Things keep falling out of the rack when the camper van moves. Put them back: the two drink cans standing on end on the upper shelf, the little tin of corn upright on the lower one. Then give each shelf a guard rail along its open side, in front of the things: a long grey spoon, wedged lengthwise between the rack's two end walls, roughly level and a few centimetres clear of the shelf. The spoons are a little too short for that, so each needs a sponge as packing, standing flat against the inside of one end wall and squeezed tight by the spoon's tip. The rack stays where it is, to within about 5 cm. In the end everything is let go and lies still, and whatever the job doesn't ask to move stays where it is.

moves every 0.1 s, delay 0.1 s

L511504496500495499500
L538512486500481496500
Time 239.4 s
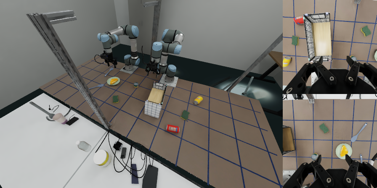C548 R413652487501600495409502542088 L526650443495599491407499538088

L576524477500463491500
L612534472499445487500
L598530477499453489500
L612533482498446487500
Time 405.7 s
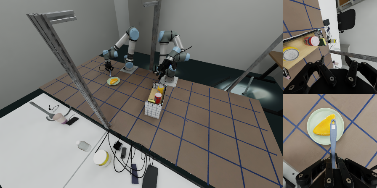C548 R378718554501599484404497473016 L534633416448557437459418459080

R591470445488463500490
R592471453488464500490
R583475463490469500490
R562482475493477500490
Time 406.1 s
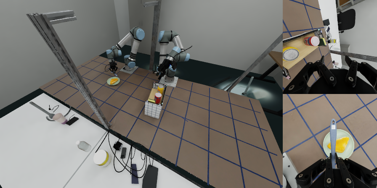C548 R399710540507597475416492446016 L534633416448557437459418459080

R540489486496486500490
R522495493498492500490
R511498497499496500490
R506500499
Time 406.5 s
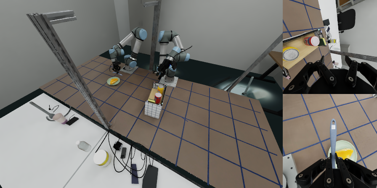C548 R411707535511595472425489435016 L534633416448557437459418459080

R503500499
R502501500
hold
hold
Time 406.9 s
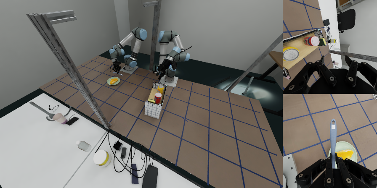C548 R412707535512595472426489433016 L534633416448557437459418459080

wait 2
R499498497499499500490
R500494489498494500490
R502487475495487500490
R506478458492478500490
R511470439489469500490
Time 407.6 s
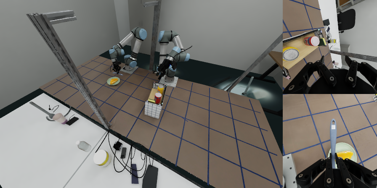C548 R412705532514595470431488429016 L534633416448557437459418459080

R518464421485460500490
R528460405482452499490
R539459391478445499490
R553459379475440499490
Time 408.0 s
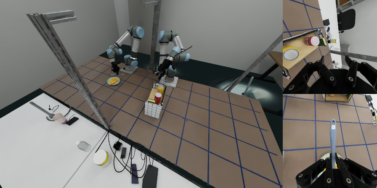C548 R416698516523591466454479414016 L534633416448557437459418459080

R545469404480453499490
R558472399478451499490
R573476394475449498490
R562482416480459498490
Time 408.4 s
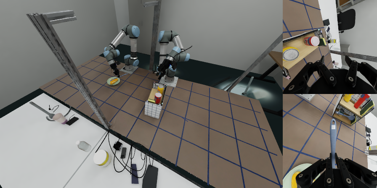C548 R427689490540584463494463407016 L534633416448557437459418459080

R579484408476455497490
R596488405474452496490
R580491425479461496490
R598494422475457495490
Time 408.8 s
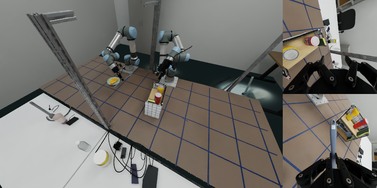C548 R445685467555576466526445421016 L534633416448557437459418459080

R612499424473456494490
R592500441478465495490
R606503442476463494490
R614507448475463493490
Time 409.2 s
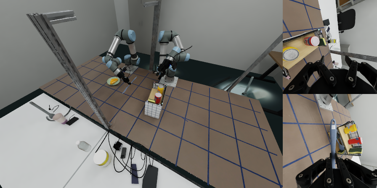C548 R469684450569567473547430446016 L534633416448557437459418459080

R592506460481471494490
R600509465480470493490
R599510471480472492490
R599512476481473492490
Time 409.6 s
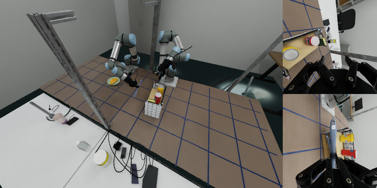C548 R493685439579559482554420474016 L534633416448557437459418459080

R590511481483476492490
R570510487487482494490
R547507493491488496490
R527504496495493498490
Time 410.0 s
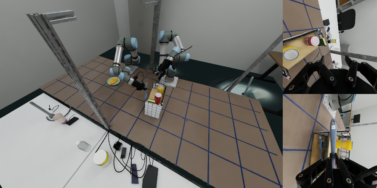C548 R516688434585551491551414498016 L534633416448557437459418459080

R514502498497496499490
R507501499
R503501499
R502501499
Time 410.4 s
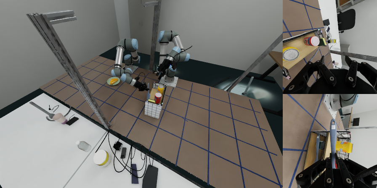C548 R519689433586551492551414502016 L534633416448557437459418459080

hold
hold
hold
hold
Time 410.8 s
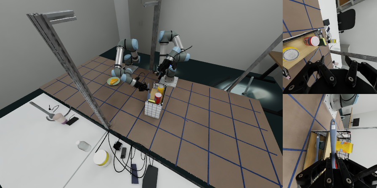C548 R519689433586550493551414502016 L534633416448557437459418459080

hold
R505500498
R510500495
R515499492
R519499490501501500490
R519499490
R515500487
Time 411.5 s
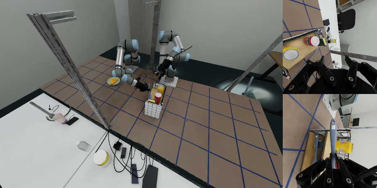C548 R522689432586550493551414502016 L534633416448557437459418459080

R510500485
R506500483500501500490
R504500483
R502500483500502500490
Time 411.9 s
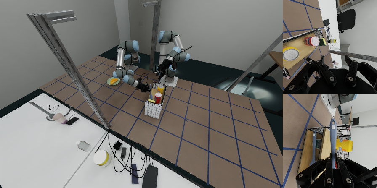C548 R525689428586550492551414501016 L534633416448557437459418459080

R501500485
R501500487
R501500488500502500490
R502500489500503500490
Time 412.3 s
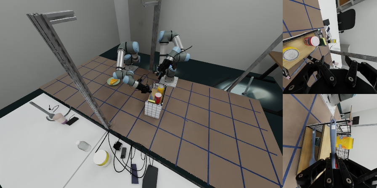C548 R526689425586550491550414500016 L534633416448557437459418459080

R502500491500503500490
R504500493500504500490
R504500494499505501490
R505500496499505501490
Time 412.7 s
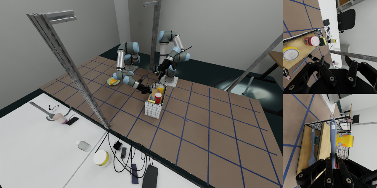C548 R527689422586550489550414498016 L534633416448557437459418459080

R505501497499505501490
R505500498500505500490
R504500498500505500490
R504499498500504500490
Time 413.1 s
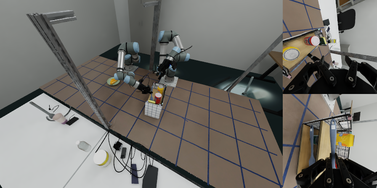C548 R528689422585551486551414497016 L534633416448557437459418459080

R503499498500504500490
R502498498500503500490
R502498499500503500490
R503498499499503500490
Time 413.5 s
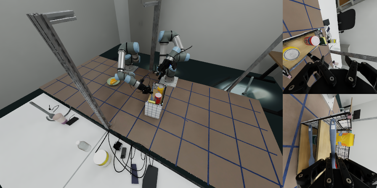C548 R529689421585550483550414495016 L534633416448557437459418459080

R503498499499503500490
R504498499499503500490
R504498499500503500490
R503498499
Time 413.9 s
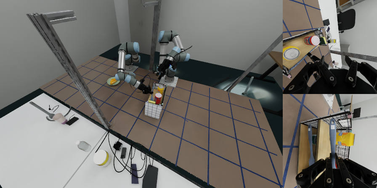C548 R530689421584550481550414494016 L534633416448557437459418459080

R503498499500503500490
R503498499500504500490
R503498498499505500490
R503498499499504500490
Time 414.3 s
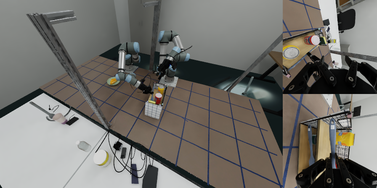C548 R530689421584550479550414492016 L534633416448557437459418459080

R502498499499503500490
R501498500
R501498500
R500498500
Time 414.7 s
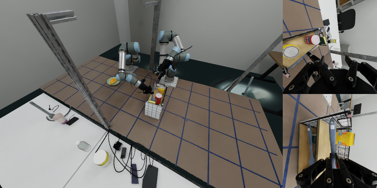C548 R531689420583550477550414491016 L534633416448557437459418459080

R500498500
R500498500
R500498500
R500498500
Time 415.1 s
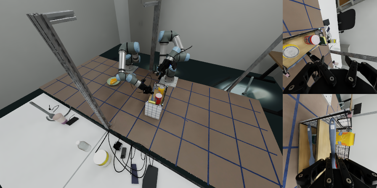C548 R531689420583550476550414491016 L534633416448557437459418459080

hold
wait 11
R500501500500500501515
R499501500500500501515
R499501500500500501515
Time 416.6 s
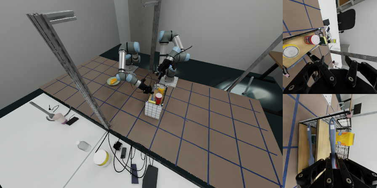C548 R531689420583550476550414492016 L534633416448557437459418459080

R500501500500500500515
R500502500501500500508
R500504501
R500503501
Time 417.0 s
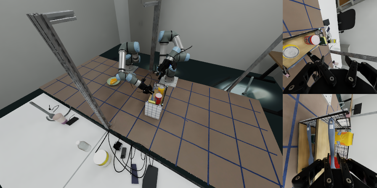C548 R531688420583550476550414492031 L534633416448557437459418459080

R500503500
R500503500
R500502500
hold
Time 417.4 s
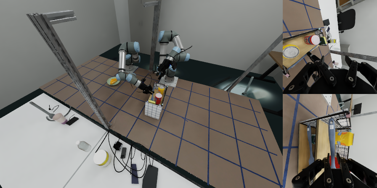C548 R531689420583551477550414491031 L534633416448557437459418459080

hold
R495497501
R490493503
R485490504
R482487506
